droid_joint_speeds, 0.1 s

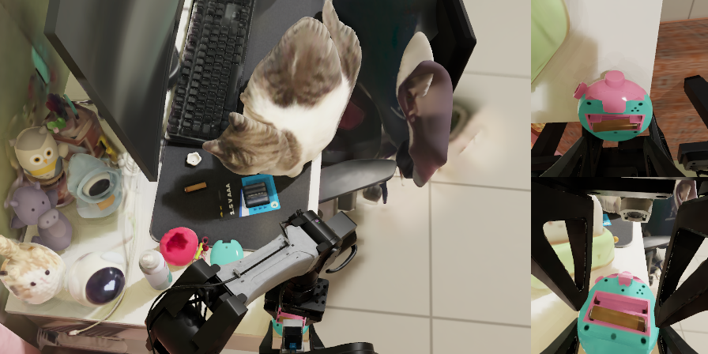R joints 91 115 33 -29 71 112, 158 -51 13, 95 -11 -30, -12 -99 0, 69. L joints -54 119 88 -73 9 -35, 171 -53 48, -27 11 -96, -32 -95 -2, 54. Camera -115 27 1219, 43 -5 -90, -11 -99 0

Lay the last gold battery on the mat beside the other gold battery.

[0.00, 0.00, 0.00, 0.00, 0.00, 0.00, 0.34, -0.01, 0.00, -0.07, 0.07, 0.00, -0.02, 0.43]
